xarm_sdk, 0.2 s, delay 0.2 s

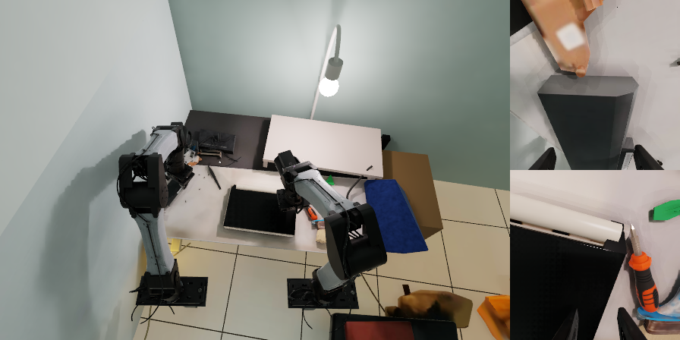R 263 -148 62, 9 -6 -99, 15 -99 8, 36. L 369 271 25, -13 19 -97, -48 -87 -11, 69. Camera -121 -34 931, 51 2 -86, 2 -100 -1
right.set_servo_cartesian([262.5, -148.4, 61.9, 175.6, -4.4, 9.2])
right.set_gripper_position(328)
left.set_servo_cartesian([369.1, 271.2, 25.0, -173.8, 12.0, -27.6])
left.set_gripper_position(621)

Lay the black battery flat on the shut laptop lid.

right.set_servo_cartesian([311.8, -184.7, 63.3, 175.3, -10.5, -25.5])
right.set_gripper_position(320)
left.set_servo_cartesian([365.5, 272.1, 20.2, -174.0, 12.4, -27.6])
left.set_gripper_position(629)
